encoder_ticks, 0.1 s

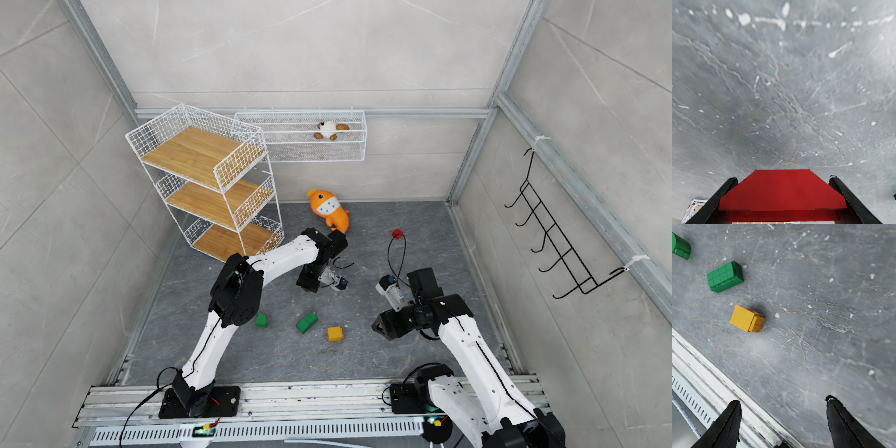R joints 11 51 39 -58 -28 -11, 163 -189 129, 19 52 -83, 49 -79 -37, 58. L joints -45 134 112 -71 -14 65, 343 25 50, 13 21 -97, -94 35 -5, 63. Camera -135 -50 904, 65 -1 -76, -2 -100 0
2172,2634,2492,1386,1731,1925,58,1540,3574,3321,1235,1885,2791,63

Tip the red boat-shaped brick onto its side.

2172,2634,2492,1386,1731,1925,58,1495,3618,3315,1217,1756,2840,22
